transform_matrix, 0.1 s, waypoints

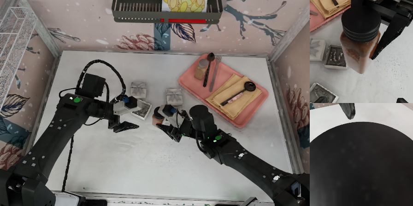R 312 4 160, 39 80 -45, 90 -44 0, 44. L 306 100 205, 7 -80 -59, -100 -8 0, 71. Camera 34 15 882, 44 2 -90, 3 -100 -1
right matrix: 0.195 0.898 0.394 0.312 0.406 -0.440 0.801 0.004 0.893 0.004 -0.451 0.160; gripper: 0.044
left matrix: 0.046 -0.997 0.065 0.306 -0.592 -0.080 -0.802 0.100 0.805 -0.002 -0.593 0.205; gripper: 0.071

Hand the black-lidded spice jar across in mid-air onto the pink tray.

right matrix: 0.318 0.726 0.609 0.359 0.337 -0.687 0.644 -0.037 0.886 0.001 -0.463 0.145; gripper: 0.038
left matrix: 0.188 -0.956 0.225 0.295 -0.567 -0.293 -0.770 0.158 0.802 0.017 -0.597 0.209; gripper: 0.072
